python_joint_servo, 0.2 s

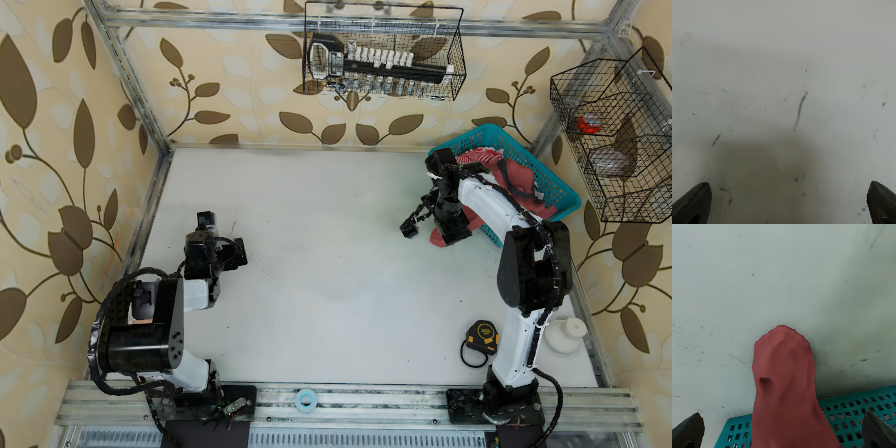R joints 14 115 93 -60 10 -98, 413 -231 92, 19 -13 -97, 92 38 12, 94. L joints 4 87 23 25 0 -7, 365 329 54, 79 6 -61, 14 -99 8, 94. Camera -159 46 961, 55 -1 -84, 1 -100 1
right.servo_j([0.244, 2.008, 1.631, -1.047, 0.181, -1.706])
right.gripper.move(0.094)
left.servo_j([0.073, 1.515, 0.409, 0.440, -0.009, -0.115])
left.gripper.move(0.094)

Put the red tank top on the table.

right.servo_j([0.222, 2.060, 1.519, -0.862, 0.219, -1.741])
